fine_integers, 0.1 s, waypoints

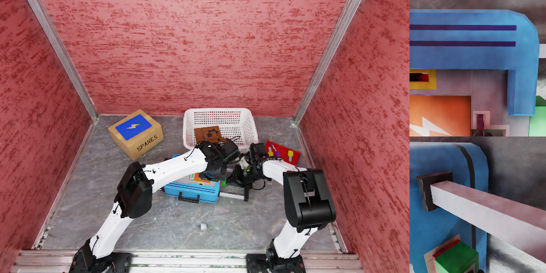R 304 -154 61, 11 67 -73, -12 -72 -68, 0. L 309 -88 96, 29 -5 -96, -15 -99 1, 0. Camera -135 -45 882, 64 -1 -77, 1 -100 1
30378,-15416,6089,-23859,1952,-740,0,30911,-8751,9645,30703,-2313,4579,0

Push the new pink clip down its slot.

30286,-15960,6052,-23888,2039,-835,0,31526,-7847,11634,30702,-2389,4484,0
